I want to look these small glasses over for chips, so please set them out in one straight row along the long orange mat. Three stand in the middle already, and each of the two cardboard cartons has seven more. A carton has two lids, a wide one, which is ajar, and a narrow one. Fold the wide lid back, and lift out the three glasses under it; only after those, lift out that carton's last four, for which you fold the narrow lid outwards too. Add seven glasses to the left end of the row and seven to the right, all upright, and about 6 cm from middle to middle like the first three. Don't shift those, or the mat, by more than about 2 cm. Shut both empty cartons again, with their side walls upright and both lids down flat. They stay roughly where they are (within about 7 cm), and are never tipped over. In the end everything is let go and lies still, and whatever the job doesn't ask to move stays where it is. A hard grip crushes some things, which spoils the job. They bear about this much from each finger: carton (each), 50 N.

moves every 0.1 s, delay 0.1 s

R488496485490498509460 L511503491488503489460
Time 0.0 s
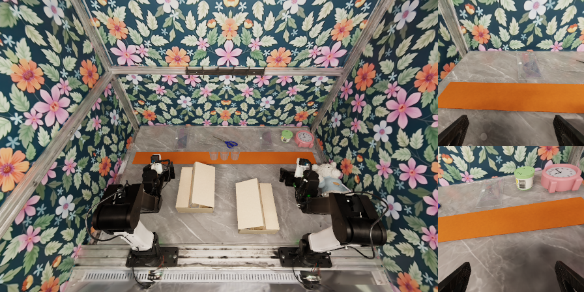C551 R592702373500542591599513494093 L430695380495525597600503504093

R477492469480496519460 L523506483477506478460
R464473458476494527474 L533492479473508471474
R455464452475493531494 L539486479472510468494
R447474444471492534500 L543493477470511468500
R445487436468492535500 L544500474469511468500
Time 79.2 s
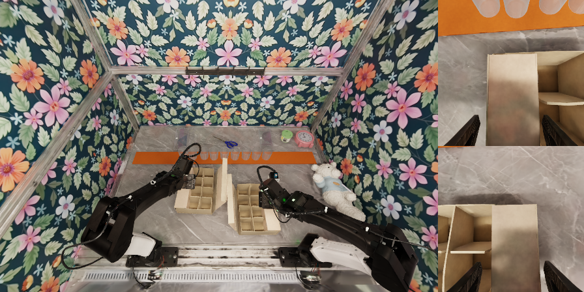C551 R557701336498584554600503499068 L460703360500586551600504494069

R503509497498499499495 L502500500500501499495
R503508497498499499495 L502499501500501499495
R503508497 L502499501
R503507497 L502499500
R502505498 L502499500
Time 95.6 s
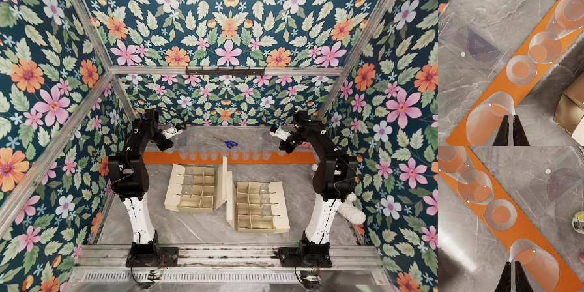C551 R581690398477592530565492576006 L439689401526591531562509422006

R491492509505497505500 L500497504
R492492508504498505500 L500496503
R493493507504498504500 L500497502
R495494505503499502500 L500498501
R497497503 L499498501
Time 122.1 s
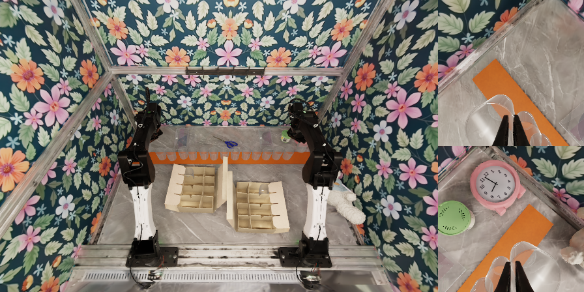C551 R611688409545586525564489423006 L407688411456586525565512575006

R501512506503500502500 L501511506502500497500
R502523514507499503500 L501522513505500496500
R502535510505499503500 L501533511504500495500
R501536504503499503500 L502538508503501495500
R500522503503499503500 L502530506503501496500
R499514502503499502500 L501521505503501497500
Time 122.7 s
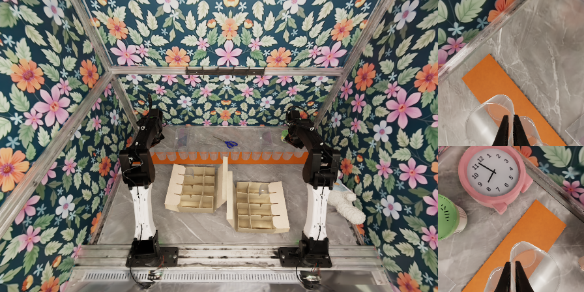C551 R612701410544586524563489423006 L407699411457587523565512575006

R498507501503499502500 L501511506504500497500
R498507499502499502500 L501507506504500498500
R497504497 L501506503503500498500
R497505495501499502500 L501507500
R497506494 L501503499501501498500
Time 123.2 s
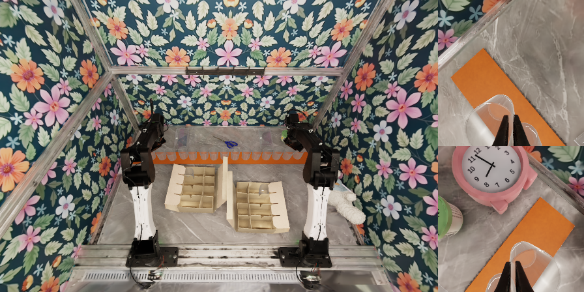C551 R612705410544586526563491423006 L407705411458587524565511575006

R497506494499499502500 L501503499
R497507492497499502514 L502504496499500497514
R497508489495499503510 L502505493497500497511
R497495485493499503506 L502492490495500497506
R497482483491499503500 L502478488494500497500
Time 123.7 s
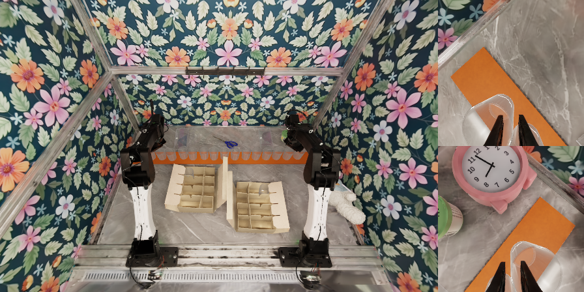C551 R612705410544586527563491423017 L407706410458587524565511575017

R497464489494498503500 L502460494497501497500
R497451497498498502500 L502449502500502497500
R487454495502492502500 L513450503504510498500
R477460490503487502500 L525456502506517499500
R460477469501479501500 L547475484504528500500
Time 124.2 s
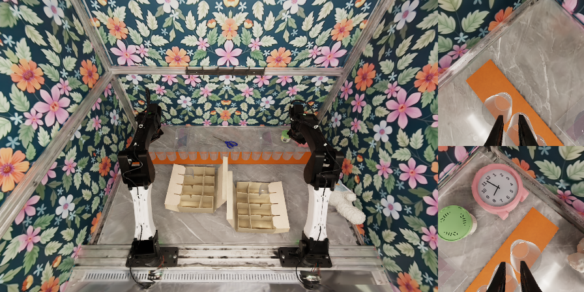C551 R612690410544585528564492423017 L408690412458586527567510573017

R445479458504472501500 L565476477507536500500
R434482447504469501500 L577476470508539500500
R434483448505468501500 L578475473510538499500
R437488449505471502515 L574482473510534499516
R440496446503474502515 L571490469507531498516
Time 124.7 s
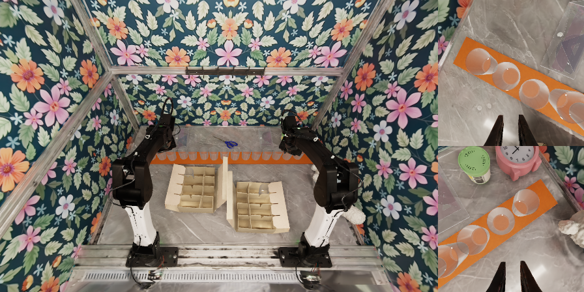C551 R592686389536585539584489447020 L432688395470587540590513541020

R441502444502477502509 L571495468506529498509
R442504443501479502500 L571496468507527498500
R443505443502481502500 L570498470508525497500
R446506443502483502500 L568501472508523496500
R447508447503485502500 L546511481505516496500
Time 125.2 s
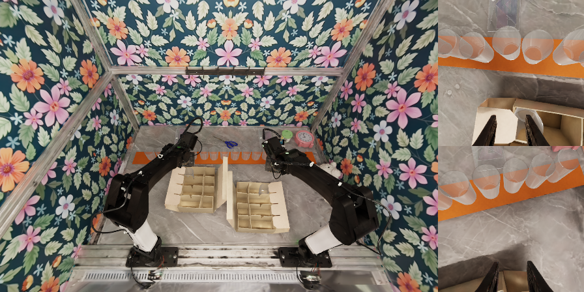C551 R567688366522585549596489475031 L460691378486586549599513505032

R448511451504485503500 L525522487502509497500
R467522463502490502500 L509515496502504498500
R485532474499494500500 L504504502503502497500
R499524487 L505495506504502497500
R501512495 L504494505503501497500
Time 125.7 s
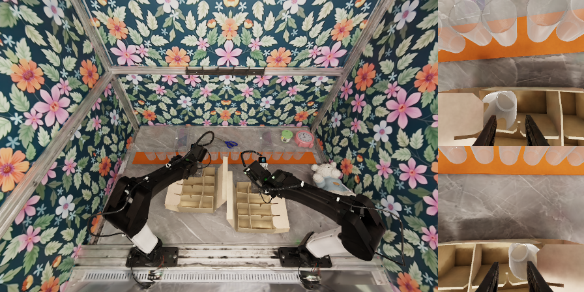C551 R550695350513584552599488494031 L468698372491586551599513495032

R499504499 L503496503502502497500
R500503498 L503496502502502498500
R501504496 L503496502
R501504496 L503496501
R502504496 L502497500
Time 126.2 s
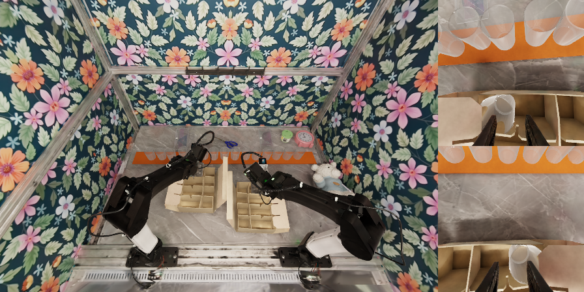C551 R550696350513584553599489493031 L469698373492585552599513494032

R501503496 L502497499
R500501497 L501497499
hold
R499499499
hold
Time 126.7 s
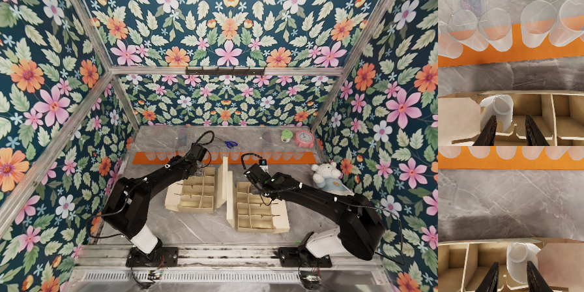C551 R551698349513584552599488493031 L470697373494585553599511493032

hold
hold
hold
hold
hold
hold
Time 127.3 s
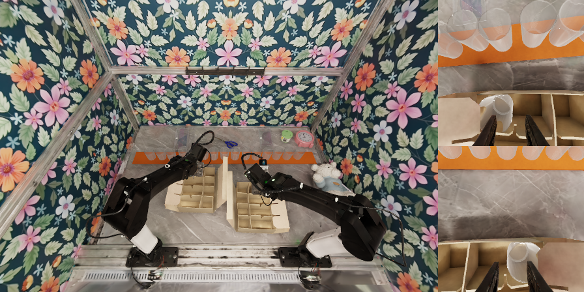C551 R551697349513584552599489493031 L470697373494585553599511493032

R495506504501498502500 L500507504501499499500
R491513507503497503500 L500514509503498498500
R494518506502498502500 L499521507502498499500
R497521504 L498526504
R499518502499499499500 L498524502498498501500
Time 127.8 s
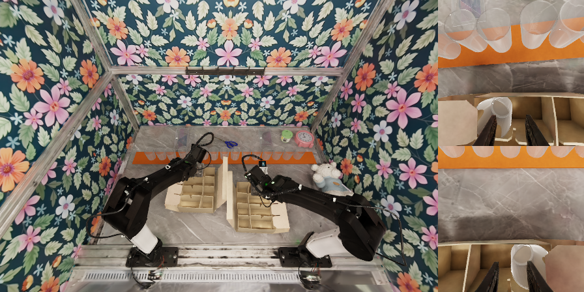C551 R550701349510584554599492494031 L470699373495584555599510494032

R501514500498499497500 L497521500497498501500
R500509501499499497500 L498514502
R501506501 L498511502
R501505501 L497510501
R501505501 L497511501
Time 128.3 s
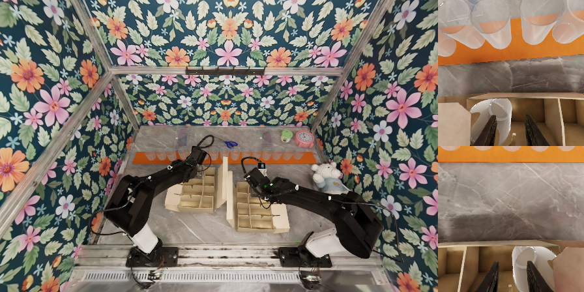C551 R550704349510584554600492494031 L470702373495584554599510494032

R501505501 L497511501
R501505501 L498509500
R502504500 L498506500
R502502501
R501500501
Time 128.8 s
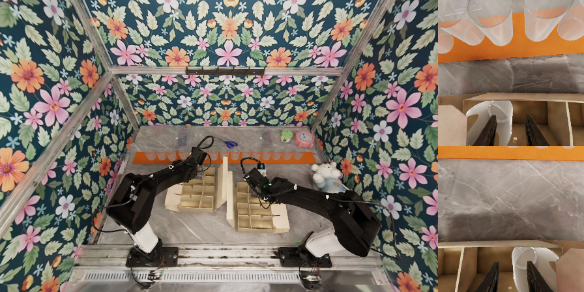C551 R550705349511584553599491495031 L469705373494585553599511495032

hold
R501500500500500500474 L500500500500500500474
R501499500500500500474 L500500500500500500474
R501499500500500500488 L500500500500500500487
hold
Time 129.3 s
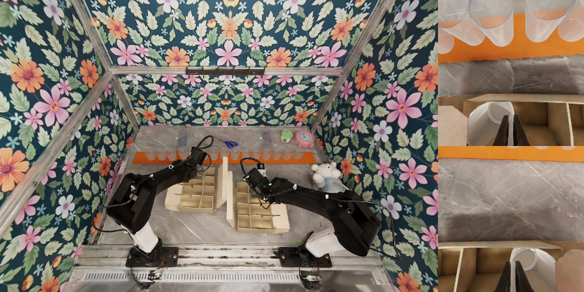C551 R550705349511584553599490495006 L469705373494585553599511495006

hold
hold
R501500500500501500505 L499500499500500501506
R502500499 L498501498
R495499498499501500500 L505500497499499501500
R489498498499501499500 L512499496
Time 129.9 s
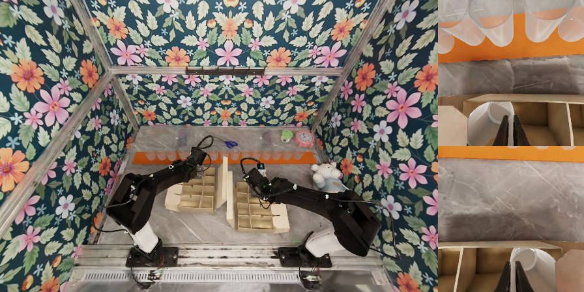C551 R550705349511584553599490495006 L469705373493585553599510496006

R488493497498501498500 L512495495497500502500
R490488497497501498500 L511490495496501503500
R493475498497502498500 L510477494495501502500
R496464498497502498500 L508464495495501502500
R495453499497502499500 L508451497497501501500
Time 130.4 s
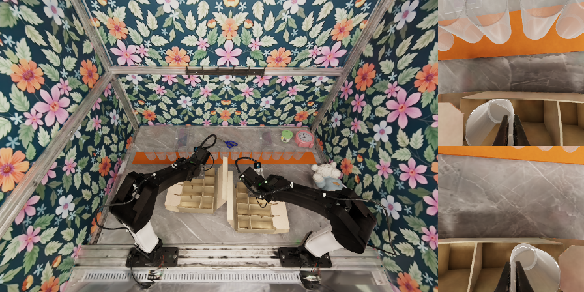C551 R547702348514585551599486497006 L471703372490586550599513496006

R497448497 L507445495
R498446497499501500500 L504442494
R499446496 L502439493
R510450507501504502500 L488440502502495499500
R520453518502508503500 L474443509504489498500
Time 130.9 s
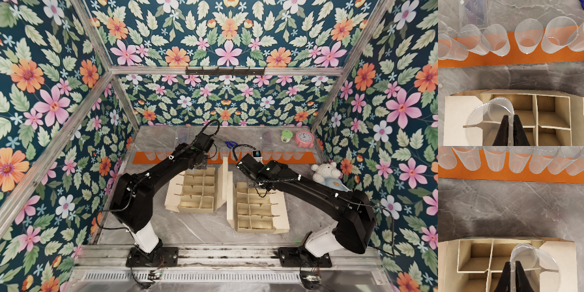C551 R544683350514585550599486497006 L474685375490587548599514496006

R538470533503514503500 L452460518504481498500
R550483544503518503500 L433474526504474499500
R556496547502518502500 L425487529502471500500
R555500549501517502500 L425495530501471501500
R553501551502516503500 L428498531501474502500
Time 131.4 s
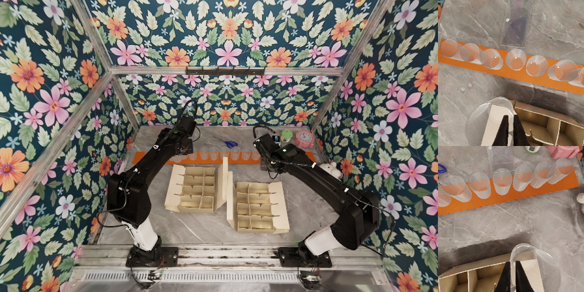C551 R563675364525584548596487473006 L453675385479586547596510525006

R553501552503515503500 L428497530502475502500
R554501551503515503500 L428499529502478502500
R554502550503515503500 L427501528501479502500
R555502550503515502500 L427505525500480502500
R556503549502515502500 L428507524499480502500
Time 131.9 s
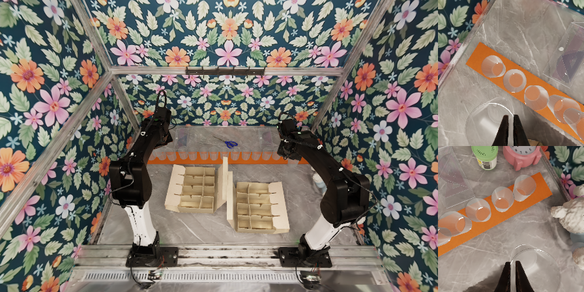C551 R590679381536585538585487449006 L423680399465586537583510555006

R557504547501516502500 L428506526500481502500
R558505544500516502500 L429504529502481503500
R558505545501516502500 L446510521502486503500
R557505547502516501500 L464518511500491503500
R542513537503512501500 L485513501498496502500
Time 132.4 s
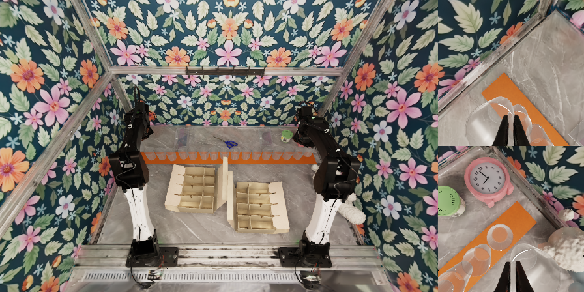C551 R616683401544585530571487431006 L395687411456585528566510574006

R528521525502509501500 L495503503
R512518508500505501500 L499495504
R504507507502503501500 L500491504502500503500
R501497507504502500500 L500491504502500503500
R501494507505502500500 L500491504502500503500
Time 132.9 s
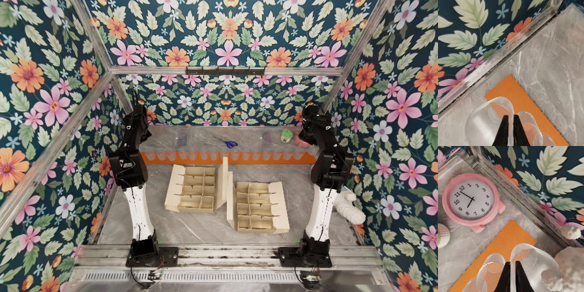C551 R626690407546585525565486426006 L392691410456586524565512575006

R501494507505502500500 L500491503502500502500
R501494506504502500500 L500493503
R501495505503502500500 L500496501
R500495504503501500500 L500498500
R500497503
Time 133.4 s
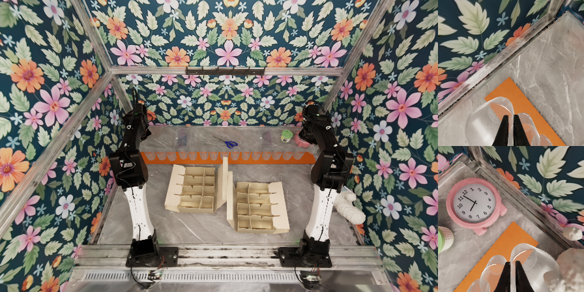C551 R626689408546585527564489424006 L392689411454585526564512576006

hold
hold
hold
R502511507503500501500 L499510507504500500500
R504522514506500502500 L497520513507501499500
R504534511505500502500 L497531510505500498500
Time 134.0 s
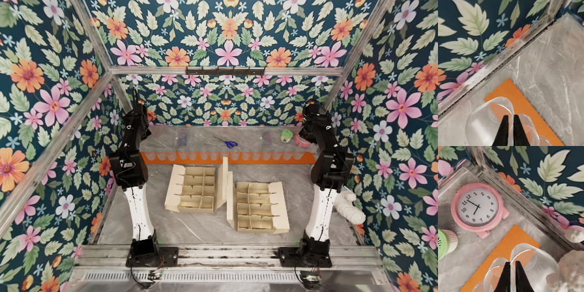C551 R626689410546584529564491424006 L391690412454584527564511576006

R502541505502499503500 L498533505504500498500
R501535501500499503500 L500525504503501498500
R502527500 L502522501
R502519501500500502500 L502513501
R500519499 L502510501502501498500
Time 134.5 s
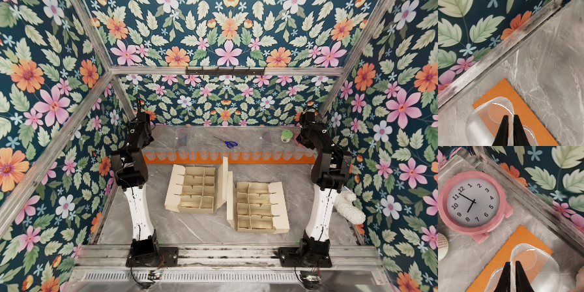C551 R626700411546584530564493424006 L391703412454585527564511576006

R499517497 L503507499
R499519494 L503505498
R499516493497499502500 L503506496500501498500
R499510495 L503503495
R499506495498499502514 L504505493498501497514
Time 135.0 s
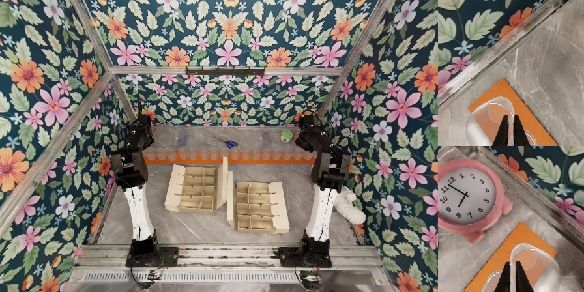C551 R626705410545584529564492424006 L391705412454584528564510576006

R499507492496499502510 L505506490496501497511
R498495488494499503506 L505494487494501496506
R498483485492499503500 L505481484492501496500
R497466490494498503500 L506463489495502496500
R497453495497498503500 L506453495497503496500
